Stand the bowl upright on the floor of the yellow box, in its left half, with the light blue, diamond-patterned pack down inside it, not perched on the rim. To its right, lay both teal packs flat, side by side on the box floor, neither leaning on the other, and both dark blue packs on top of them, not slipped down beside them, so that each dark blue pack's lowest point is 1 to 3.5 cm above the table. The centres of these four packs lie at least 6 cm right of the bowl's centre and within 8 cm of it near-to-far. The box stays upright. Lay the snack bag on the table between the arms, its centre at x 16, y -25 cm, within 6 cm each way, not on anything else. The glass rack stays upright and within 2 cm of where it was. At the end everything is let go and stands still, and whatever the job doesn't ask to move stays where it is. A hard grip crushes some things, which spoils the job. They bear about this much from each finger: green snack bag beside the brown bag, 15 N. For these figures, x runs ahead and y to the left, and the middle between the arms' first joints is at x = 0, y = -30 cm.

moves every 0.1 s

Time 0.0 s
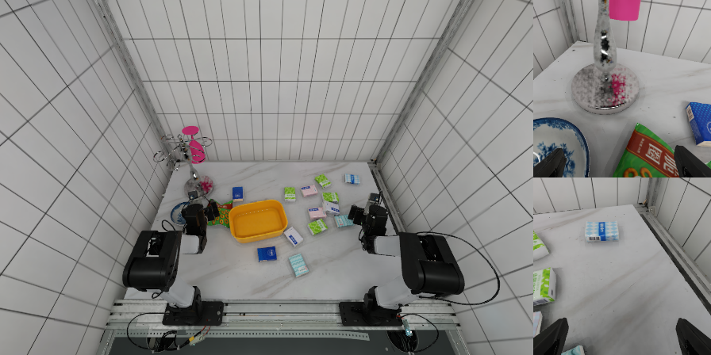C550 R612707379527545585596498471094 L433704384481538591597493523094

L502495495499500501500
L504490491
L516483481494503504500
L526478473490505508500
L543482463481509513500
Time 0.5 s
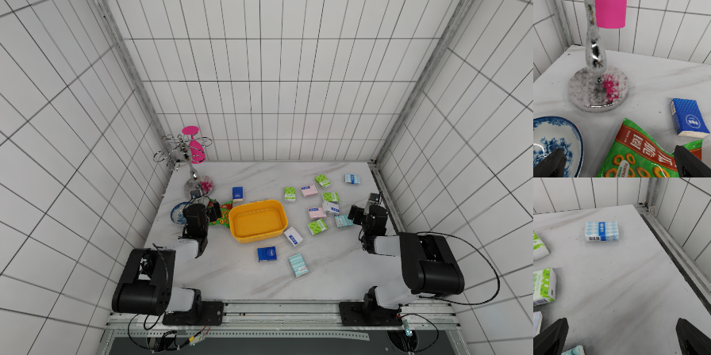C550 R612707379527545585596498471094 L437698380484539591598495520094

L550490457473511518500
L555498454467513521500
L553504450465514524500
L550510445464516525500
L547511443465517525500
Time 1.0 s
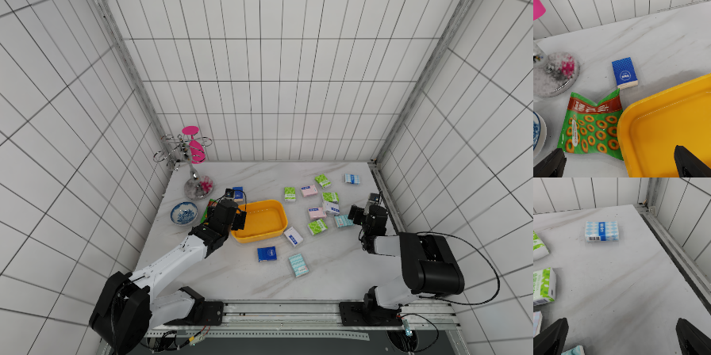C550 R612707379527545585596498471094 L467690366498561579598516491094

L546512445467518524500
L547512446468520523500
L547514447471522520500
L549514448472524517500
L552517448473526513500
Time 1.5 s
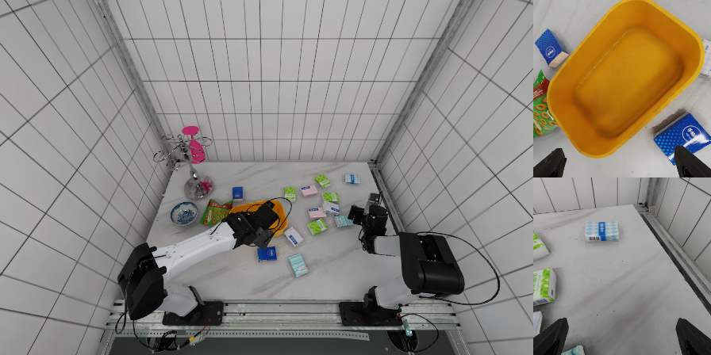C550 R612707379527545585596498471094 L495693346503586550581528448094

L555518449473528510500
L557519449475530507500
L559519450476532505500
L558520453478532503500
L556521456479531501500
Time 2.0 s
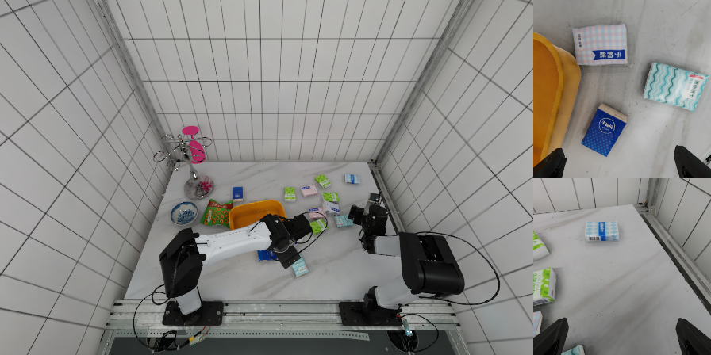C550 R612707379527545585596498471094 L518700331510597524556514418094

L543525465483525500500
L533527473487520500500
L520523483492513500500
L514518491496508499500
L510508496498504498500
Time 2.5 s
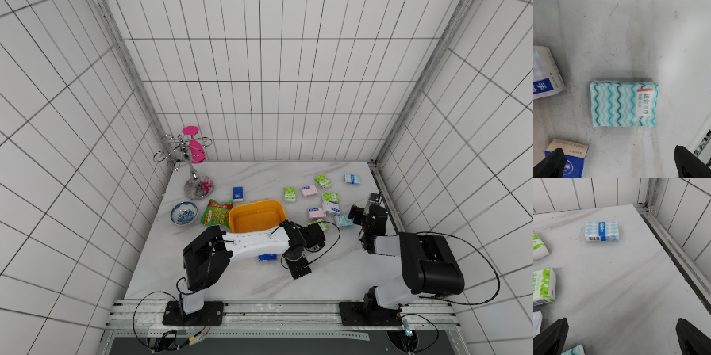C550 R612707379527545585596498471094 L531711322514599507536501407094

L506504497499503499500
L501504496
L499504496498502502500
L498505495498502502500
L498505495498502502500
L498505496498502502500
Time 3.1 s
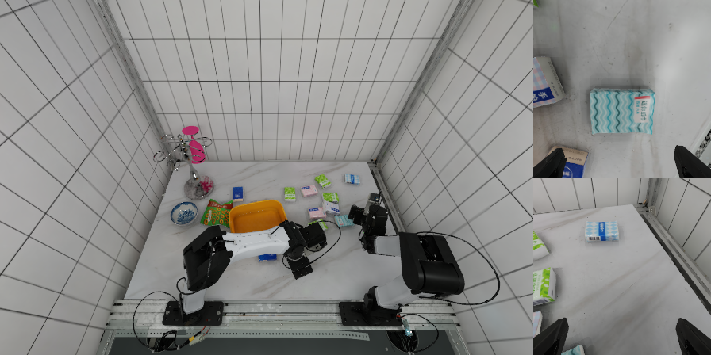C550 R612707379527545585596498471094 L532711322516598507536501407094

L497505495498502503500
L497505495498502503500
L497505496498502503500
L497505496498502503500
L497505496498502503500
L497505496498501503500
L497504496498501503500
L497503496498501502500
L497502496
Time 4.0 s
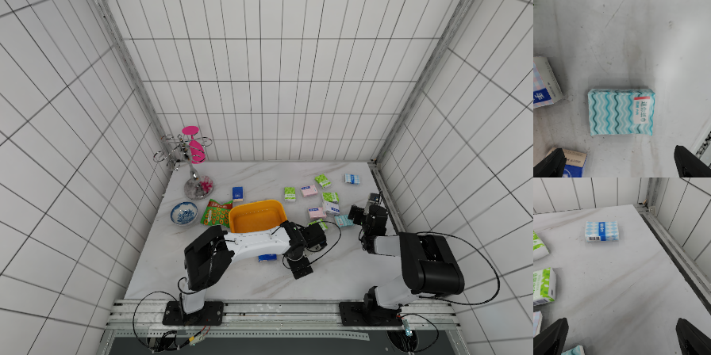C550 R612707379527545585596498471094 L532711322516599506535500406094

L497502496
L497502496
L497502497
L497502497
L497502497
L497502497
L497502497
L497502497
L497501498
L498501498
L499501499
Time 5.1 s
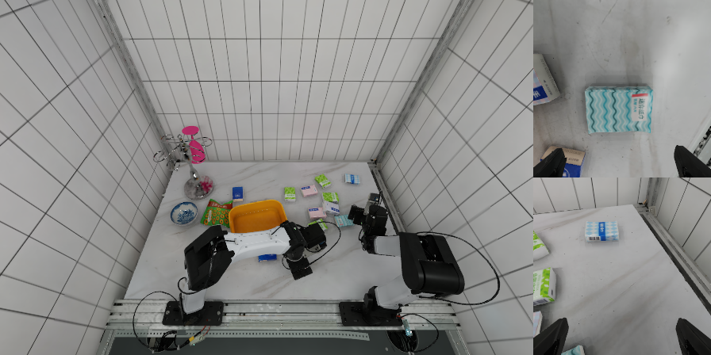C550 R612707379527545585596498471094 L532712322515599505535500406094

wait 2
L502506501
L505511502
L508522503
L512530505501499499500
L512531505
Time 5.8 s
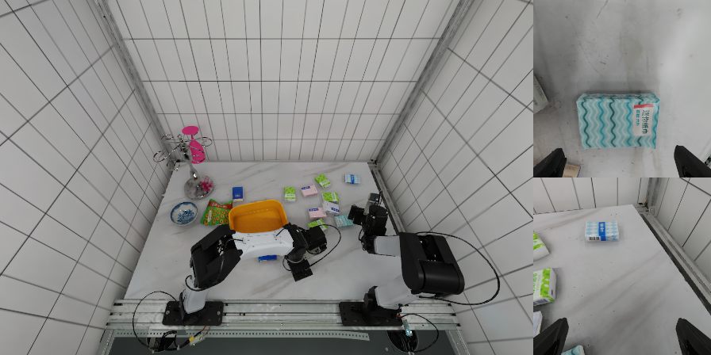C550 R612707379527545585596498471094 L533719322512599504534500406094

L511527505
L510519505502499497500
L510514505502499497500
L508508505502499497500
L506505504
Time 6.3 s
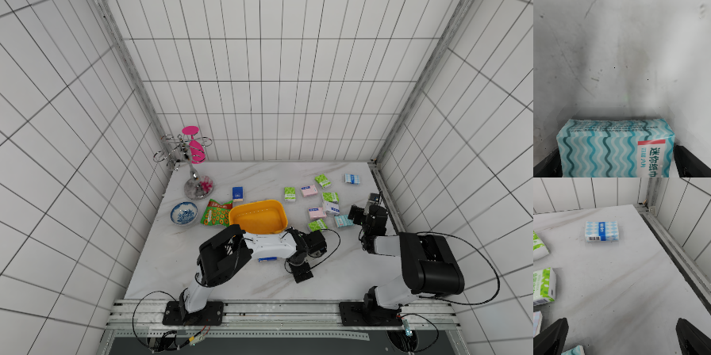C550 R612707379527545585596498471094 L534726322513599504534500406094

L504502503
L503501503
L502501502
L502501502
L501501502
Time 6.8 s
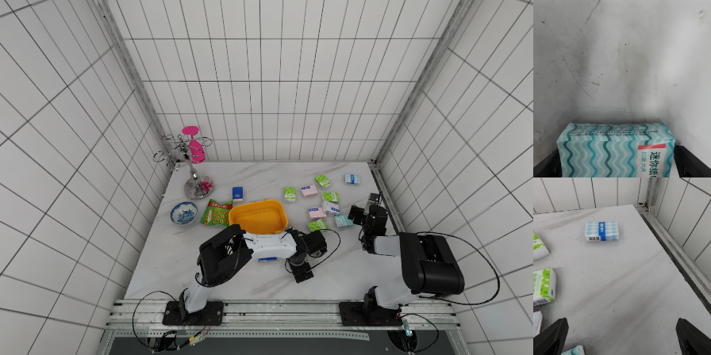C550 R612707379527545585596498471094 L535726322514599505534500406094

L501501502
L501501502
hold
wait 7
L500500500500499500495
L500500500500499500495
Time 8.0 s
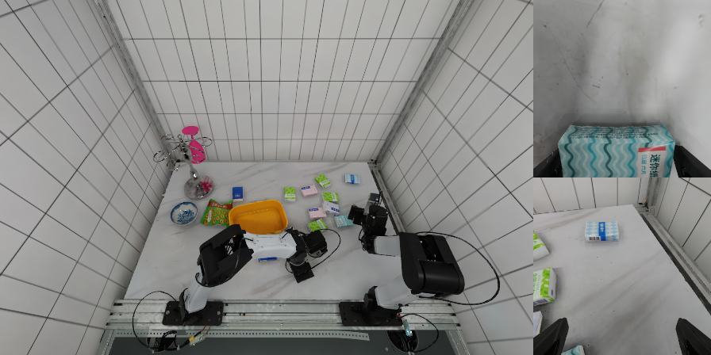C550 R612707379527545585596498471094 L536726323515599505534500406091

L500500500500499500494
L499500500500500500494
L499500500500500501494
L499500499499500501494
L499500499499500501494
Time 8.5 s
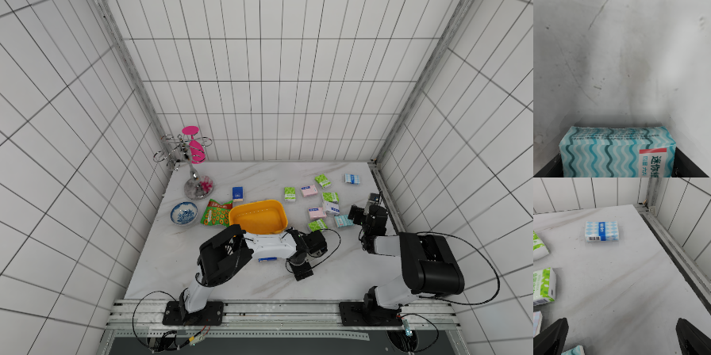C550 R612707379527545585596498471094 L536726323515599506535500406080

L499500499499500501494
L499500499499500501494
L499500499500500501494
L498500500500500501494
L499500499500500501494
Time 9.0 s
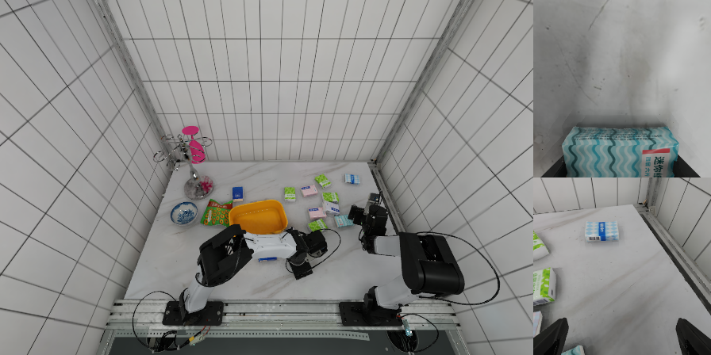C550 R612707379527545585596498471094 L536726323515599506535500406072

L499500499499500501494
L499500499499500501494
L499500499499500501494
L499500499500500501495
L498500499500500501507
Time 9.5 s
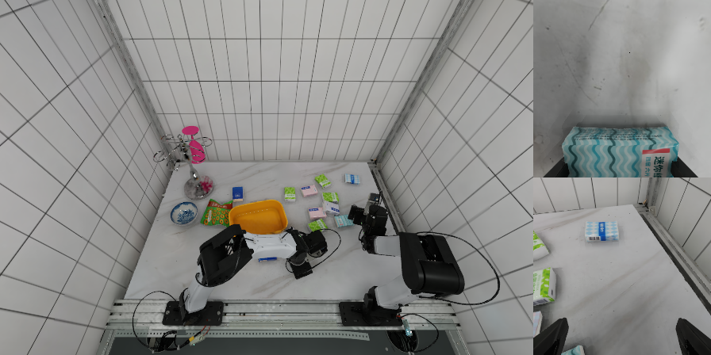C550 R612707379527545585596498471094 L536726323515599506535500406069

L499492500
L499484499
L499465502499498500500
L499447504500497499500
L492430519500486499500
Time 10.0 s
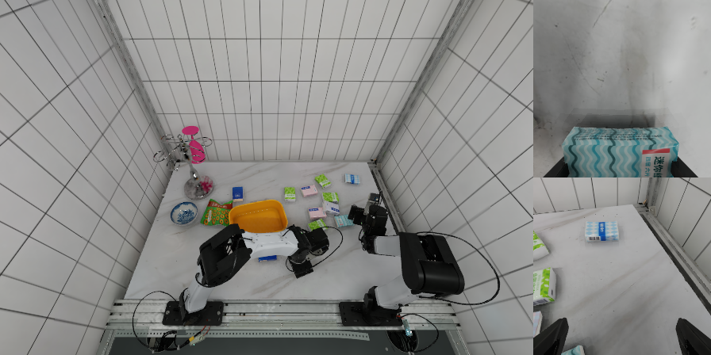C550 R612707379527545585596498471094 L536721323512599504536500407069

L483418531500477499500
L469423548499463500500
L456434559498453502500
L448453563498447504500
L446466562498445504500
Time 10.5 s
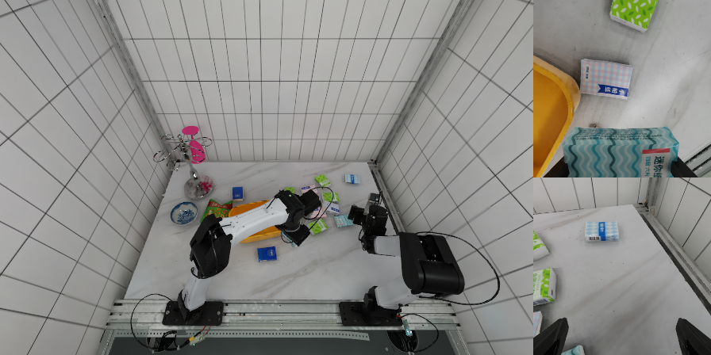C550 R612707379527545585596498471094 L527697345511599509576498435069

L449483561499444504500
L450497561499444504500
L453507560501445503500
L456511560503446502500
L465516549504456501500
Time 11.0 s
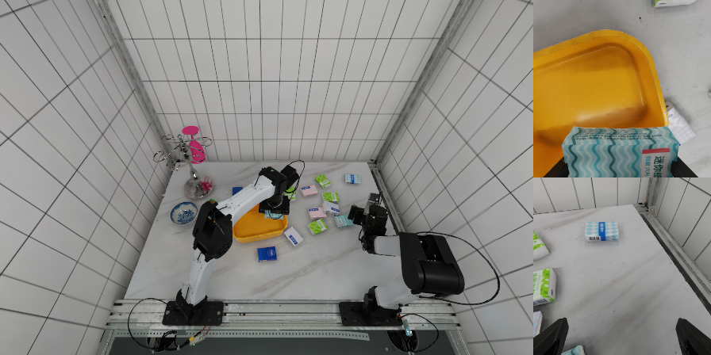C550 R612707379527545585596498471094 L512698367501599512600500491069

L473520540505465501500
L484518524505478500500
L492516514504487500500
L495509508504493500500
L496502507503496500500
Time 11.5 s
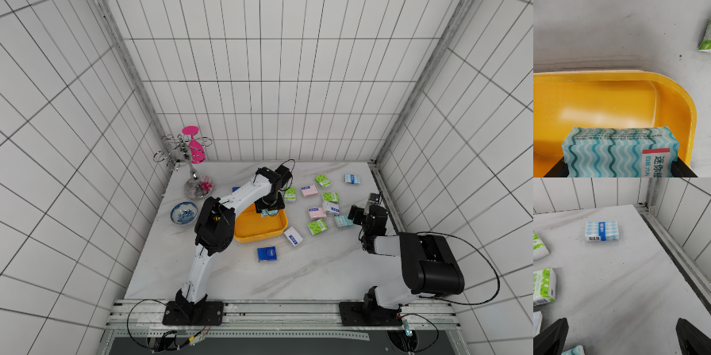C550 R612707379527545585596498471094 L506707376497599513598500520069

L495498507503497501500
L495497506503498501500
L494497505502498501500
L494497505502498501500
L494497504502498502500
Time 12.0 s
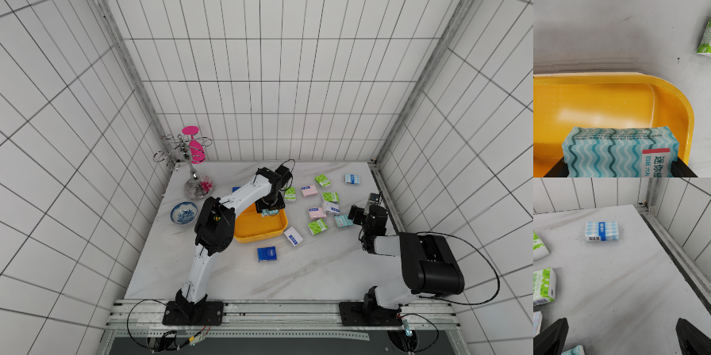C550 R612707379527545585596498471094 L507707376498599514598500520069

L494497504502498502500
L494497504502498502500
L494497504
L494497504
L494497504
L494497504
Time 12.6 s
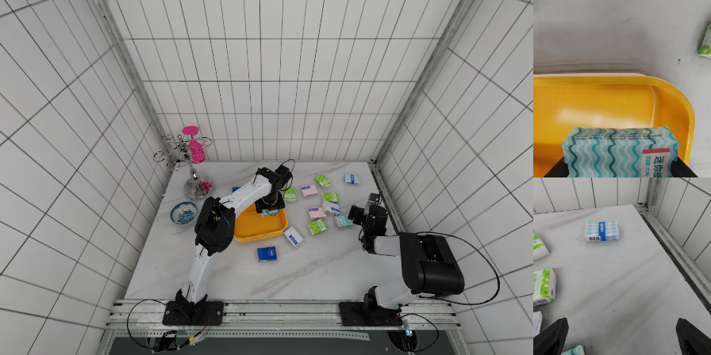C550 R612707379527545585596498471094 L506707376497599514598500521069

L494497504
L495497503
L496497502
L497498501
L498498501
L498498501
L498498501
L498498501
L498498501
L498498501
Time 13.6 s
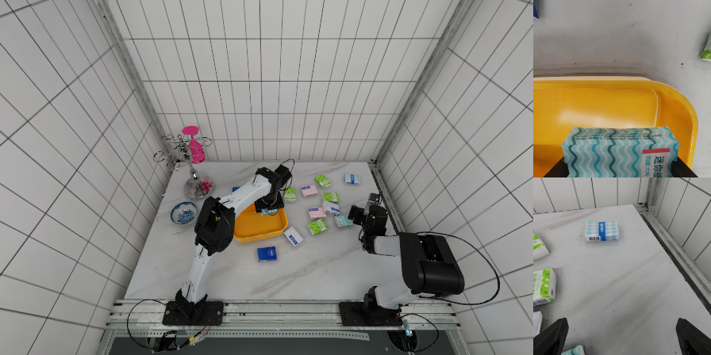C550 R612707379527545585596498471094 L505707377496599515598501522069

L499498501
L499498500
L500498500
L500498500
L500506501
L499514503
L499530503
L499544504500499499500
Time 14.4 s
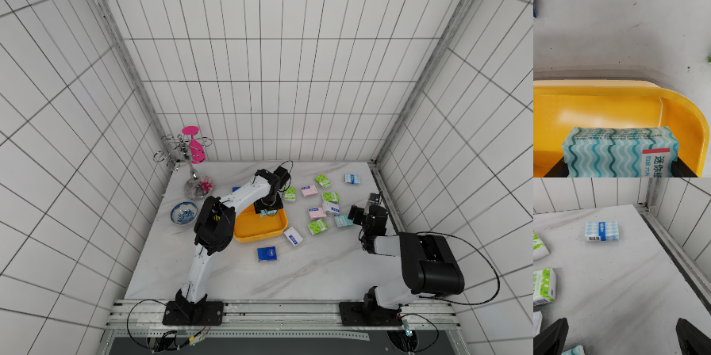C550 R612707379527545585596498471094 L504711377495599515597501523069

L500546504
L503541505
L506528506502501497500
L507520506503501497500
L506513505502501498500
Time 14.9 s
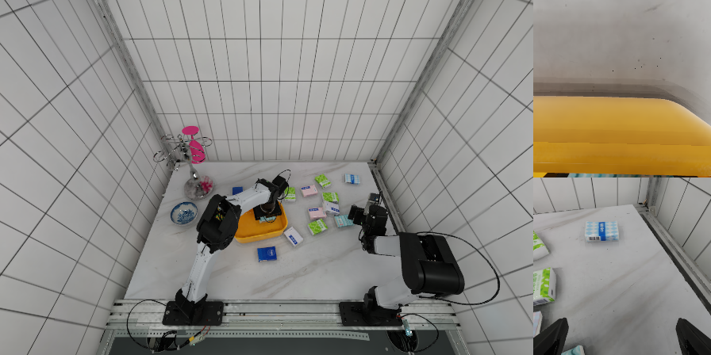C550 R612707379527545585596498471094 L504724378495599515597501524069

L504511503
L503508501
L502506500
L501505499
L501505498
L501505498
L501505498
L501505498
L500505498
L501505498
L501505498
L501505498
L501505498
L501505498
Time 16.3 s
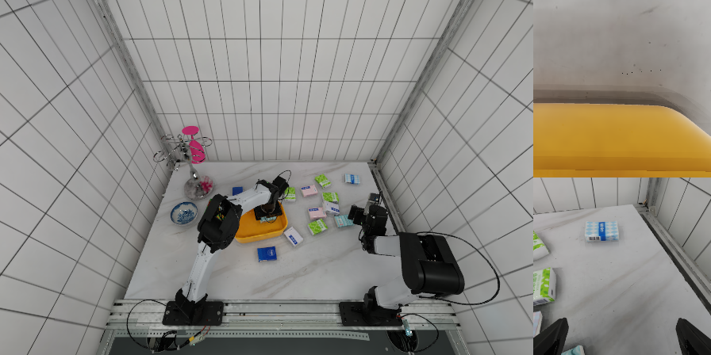C550 R612707379527545585596498471094 L504725379496599516597500524069

L500505498
L500504498
L501502498
L501502498
L501502498
L501502498
L501502498
L500502498
L500502498
L501501498
L500502498
L500502498
R497500498495499500500 L501502498499500500514
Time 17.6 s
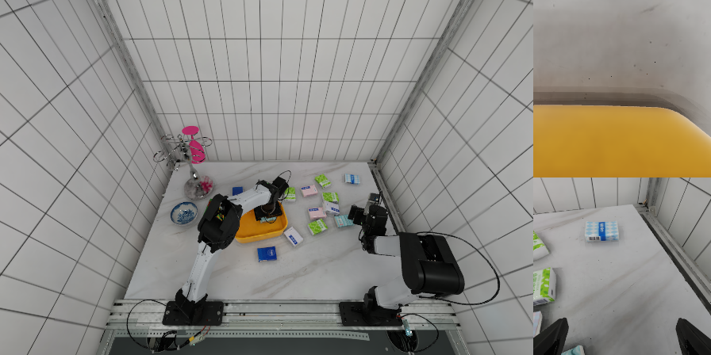C550 R612708379527545585596498471094 L504726379496599516597501524071

R494499496490498500500 L500502498499500500514
R487496493480495501500 L501494498499500500509
R480492490472493501500 L501487498
R470495483459488503500 L501470498
R465506471448484504500 L501453499
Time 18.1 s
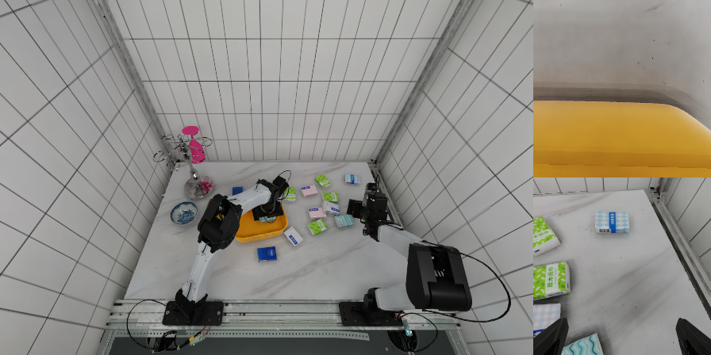C550 R607700381521563574597493478094 L504724378495599514597502524082

R464517460441482506500 L486439491
R463526451438480508500 L470431480
R466540449442481508500 L450431467500501498500
R470543451450483509500 L440436462
R479539460465488506500 L437449458500502497506
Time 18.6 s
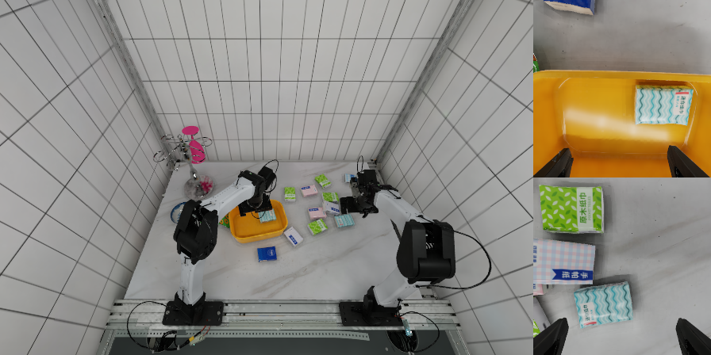C550 R596707374504596529600496501094 L488703371495599516596501526083

R486530472478493504500 L438461457499503497506
R491516482489495503500 L439473456499504497506
R493507490494497502500 L438479456500505496500
R495505491495497502500 L441487458500505496500
R495505491495498501500 L446492460501506496500
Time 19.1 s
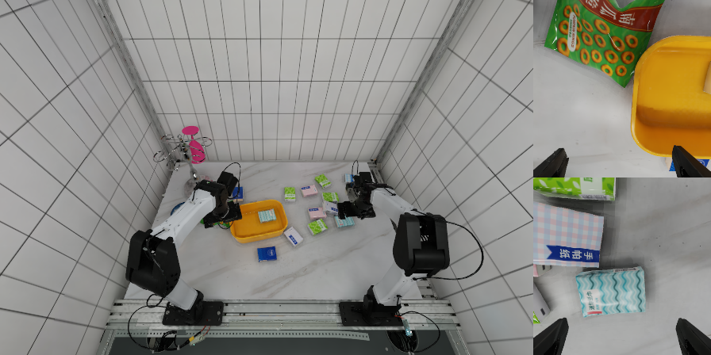C550 R594711371500598520600498505094 L460695354496599515596500529090

R496505491495498501500 L457495468501507496500
R496505491495498501500 L466497473501507496500
R496505491495498501500 L478496482502507496500
R496505491495498501500 L487497486502507497500
R496505491495498501500 L497495492502507497500
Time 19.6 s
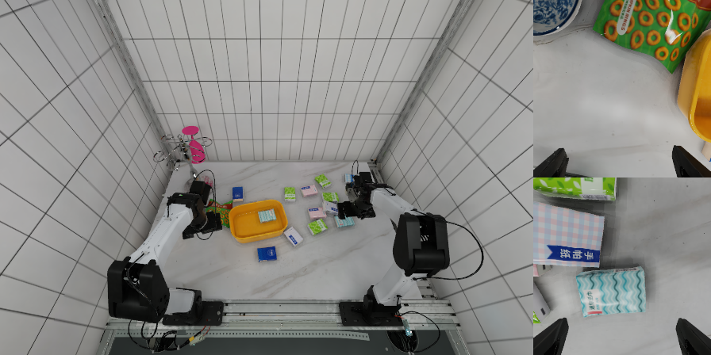C550 R594711371500598519600499505094 L446696345497599513596500527090

R496505491495498501500 L502495496502506497500
R496505492496498501500 L504494498502504497500
R497504495497499501500 L504494498502503497500
R498502497 L504494498502502497500
R499502498 L504494498503502497500
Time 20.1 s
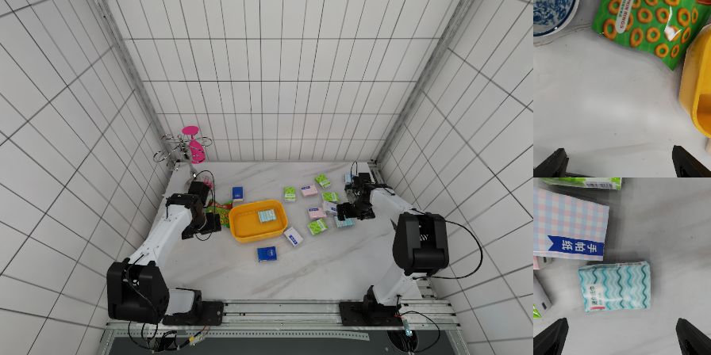C550 R594712369499599516600500507094 L445696345497599513597499525090

R499502498 L504494498503502497500
R499502498 L504494498503502497500
R499501499 L504494499503502497500
R499501499 L504494499502502497500
R499501499 L504494499502502497500
R499501499 L504494499503502497500
L504494499503501497500
L503494499503501497500
L503494499503501497500
L504494499503501497500
L504494499503502497500
L504494499503502497500
L504494499503502497500
L504494499503501497500
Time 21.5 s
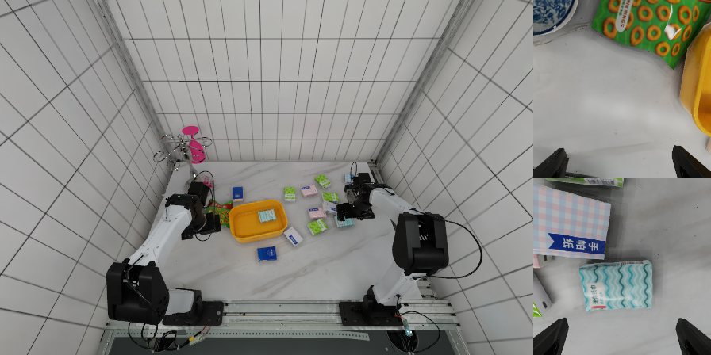C550 R593712369499599516600500507094 L445696345497599513597499524090

L504493500503501497500
L504494500502501498500
L503496500
L503496500
L503496500
R500506501500498500500 L503496500
R499512502500496500500 L503496500
R498524504500495500500 L503496500
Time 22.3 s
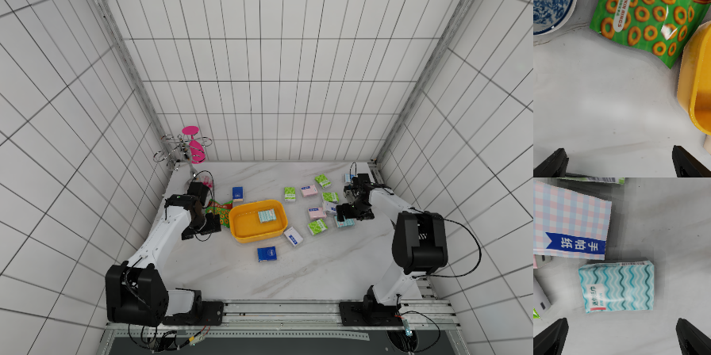C550 R593714368499599515600500508094 L446695344499599514597498524090

R498533506501493500500 L502496500
R498532508502494500500 L502496501
R498527510503495500500 L501497501
R499518512505497500500 L501498501
R499514512505498500500 L501498501
